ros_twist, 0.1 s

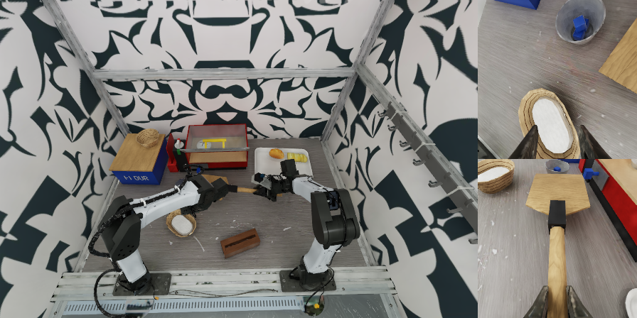R 341 -134 86, 18 80 -57, 98 -17 8, 19. L 261 155 113, 31 49 -82, 37 -85 -37, 41. Camera -120 -47 884, 63 -1 -78, -2 -100 0

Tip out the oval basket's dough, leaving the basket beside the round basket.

right_twist: {linear: {x: 0.000, y: 0.000, z: 0.000}, angular: {x: 0.00, y: 0.00, z: 0.00}}
right_gripper: {position: 0.000}
left_twist: {linear: {x: -0.055, y: -0.054, z: -0.053}, angular: {x: 0.05, y: 0.05, z: 0.26}}
left_gripper: {position: 0.042}
